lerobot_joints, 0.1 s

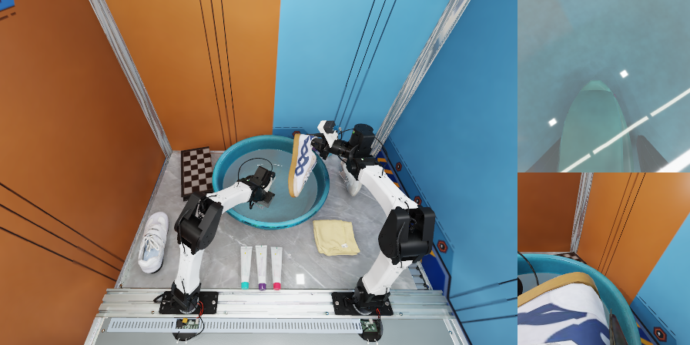R joints 5 102 89 8 -52 -22, 493 -129 344, 54 84 -7, 82 -50 29, 13. L joints -33 115 84 -26 0 -1, 417 34 46, 41 -27 -87, -55 -84 0, 62. Camera -124 57 882, 64 1 -77, 1 -100 0
{"right_j1.pos": 5.0, "right_j2.pos": 102.0, "right_j3.pos": 88.8, "right_j4.pos": 7.7, "right_j5.pos": -52.1, "right_j6.pos": -22.1, "right_grip.pos": 14, "left_j1.pos": -33.3, "left_j2.pos": 115.4, "left_j3.pos": 83.9, "left_j4.pos": -26.0, "left_j5.pos": 0.2, "left_j6.pos": -0.8, "left_grip.pos": 65}

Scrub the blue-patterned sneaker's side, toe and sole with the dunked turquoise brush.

{"right_j1.pos": 5.0, "right_j2.pos": 102.0, "right_j3.pos": 88.8, "right_j4.pos": 7.7, "right_j5.pos": -52.1, "right_j6.pos": -22.1, "right_grip.pos": 0, "left_j1.pos": -33.1, "left_j2.pos": 115.3, "left_j3.pos": 85.1, "left_j4.pos": -26.7, "left_j5.pos": 0.4, "left_j6.pos": -0.1, "left_grip.pos": 20}
